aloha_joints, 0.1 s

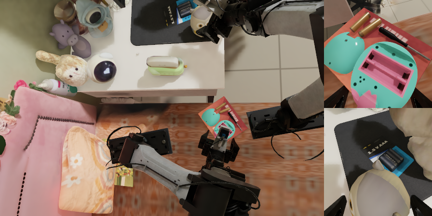R joints 12 96 39 7 -31 -30, 350 -67 244, 45 62 -65, 81 -59 -1, 94. L joints -120 146 46 8 -44 -92, -21 -40 15, 62 -32 -72, -48 -87 -3, 95. Camera -2 2 905, 15 18 -97, -18 -96 -21
[-2.101, 2.553, 0.798, 0.136, -0.762, -1.607, 1.00, 0.212, 1.668, 0.687, 0.128, -0.536, -0.522, 0.99]

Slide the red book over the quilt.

[-2.044, 2.551, 0.836, 0.155, -0.764, -1.544, 1.00, 0.118, 1.546, 0.623, -0.018, -0.585, -0.607, 0.99]
